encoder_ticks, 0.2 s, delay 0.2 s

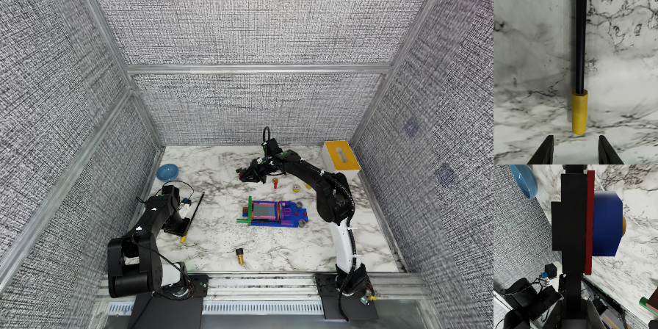R joints 29 129 108 -37 -51 64, 399 71 151, -8 84 -54, -38 -53 -76, 18. L joints 8 76 43 -57 -1 22, 191 336 58, -1 1 -100, -24 -97 -1, 36. Camera -138 52 897, 64 0 -77, 0 -100 -1
2384,3511,3275,1625,1469,2779,18,2143,2917,2538,1398,2033,2301,36

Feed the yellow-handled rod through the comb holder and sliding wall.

2384,3511,3275,1625,1469,2779,0,2137,2976,2463,1526,2034,2296,36
